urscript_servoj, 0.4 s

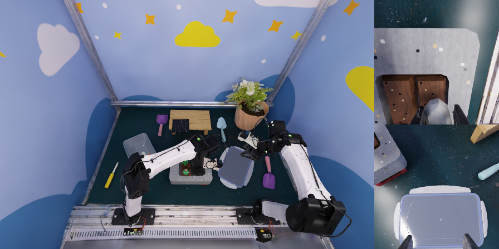R joints -6 72 68 -69 -32 -60, 259 -243 204, 30 48 -82, 85 -52 0, 47. L joints -58 107 96 -76 4 33, 179 -6 139, -3 -7 -100, -100 0 3, 27. Camera -121 65 880, 63 -2 -78, -1 -100 2
servoj([-0.1056, 1.2591, 1.1873, -1.2061, -0.5566, -1.0510]) # right
rq_move(127) # right
servoj([-1.0136, 1.8740, 1.6784, -1.3301, 0.0696, 0.5756]) # left
rq_move(182) # left

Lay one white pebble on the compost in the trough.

rq_move(126) # right
servoj([-1.0157, 1.8626, 1.6155, -1.2412, 0.0628, 0.5753]) # left
rq_move(195) # left
